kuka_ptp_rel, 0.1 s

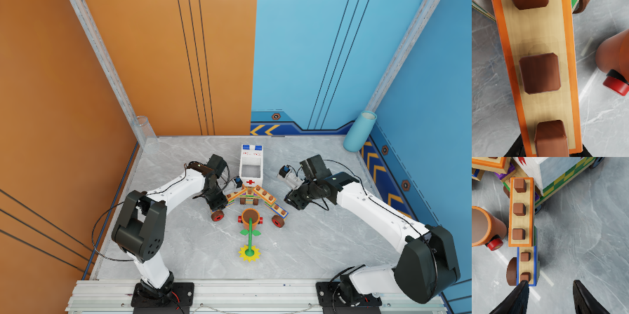R joints 24 80 60 -43 -10 -20, 293 -140 141, 35 35 -87, 73 -68 2, 45. L joints -27 99 70 -50 9 36, 301 125 77, 10 -22 -97, -90 -45 1, 37. Camera -135 58 871, 65 1 -76, 0 -100 -1

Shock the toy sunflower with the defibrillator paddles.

R: GRIP(45.6)
L: PTP_REL {A1 0.11, A2 -0.09, A3 -0.17, A4 0.18, A5 0.20, A6 0.06}
L: GRIP(0.0)
